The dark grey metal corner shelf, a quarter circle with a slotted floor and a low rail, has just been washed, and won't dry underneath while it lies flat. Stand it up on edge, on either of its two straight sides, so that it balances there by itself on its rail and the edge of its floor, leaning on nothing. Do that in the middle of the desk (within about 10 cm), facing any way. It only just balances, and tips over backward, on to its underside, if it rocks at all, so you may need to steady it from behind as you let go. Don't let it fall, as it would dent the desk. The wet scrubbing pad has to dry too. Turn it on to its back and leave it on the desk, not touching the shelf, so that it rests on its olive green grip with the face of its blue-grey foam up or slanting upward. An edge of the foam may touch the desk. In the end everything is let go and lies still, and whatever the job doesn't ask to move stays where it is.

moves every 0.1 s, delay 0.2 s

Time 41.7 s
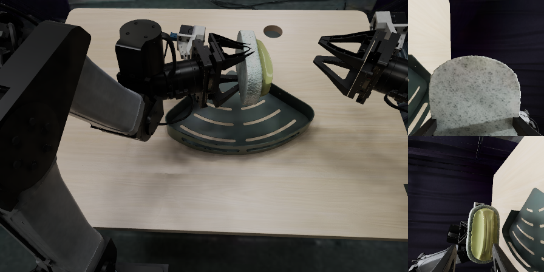C558 R542594351414508550515598510044 L517601351593511534511401501069

R478541514500497475500 L467505524508490515500
R481538511499497477500 L468503521508491514500
R480538508500496476500 L465503520508491516500
R481538507500495475500 L462505516507492518500
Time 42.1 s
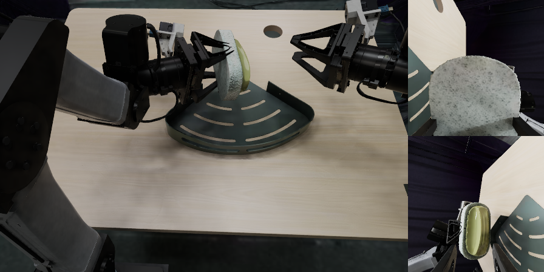C558 R535598356415521548531594516044 L508606358587521544524403499069

R483537506499495477500 L465504514506493517500
R484537503499493476500 L462504511505493518500
R485539501499493476500 L460506507504494519500
R486537499499493477500 L463504505503495518500
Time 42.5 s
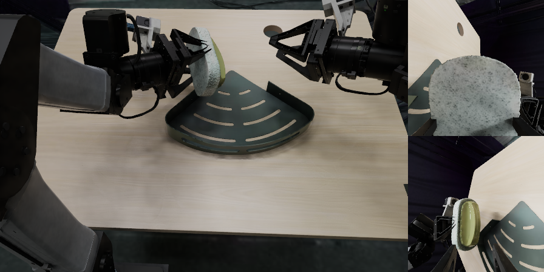C558 R529601359417533546546586522044 L497609362579533552539408499069

R486537496500492477500 L460504501502497519500
R487536494500491476500 L459504496501498520500
R488534495500491478500 L461503494501499518500
R489534493499490478500 L461503488500500519500
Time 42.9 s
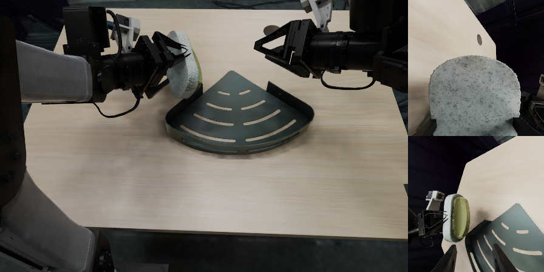C558 R524604361421544543558576530044 L485613363569546556554416502069

R490535491499490477500 L461503484498502519500
R492534490499490478500 L463501483498502518500
R492533488499489478500 L463499478497504518500
R494533487499488478500 L465499472495505518500
